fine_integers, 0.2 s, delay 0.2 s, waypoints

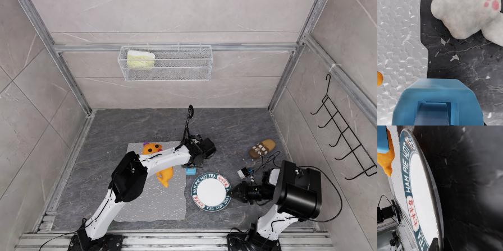R 193 -238 31, 16 84 -53, -9 -52 -85, 4. L 348 -63 49, 43 10 -90, 8 -99 -8, 54. Camera -125 -56 881, 65 0 -76, 0 -100 0
19325,-23798,3081,-21177,1857,-1147,438,34767,-6308,4914,-29710,-914,-6777,5399

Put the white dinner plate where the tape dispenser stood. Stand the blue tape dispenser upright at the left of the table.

23325,-23811,11081,-21075,3782,-2142,0,35790,689,18914,-30083,-1304,-7823,1352
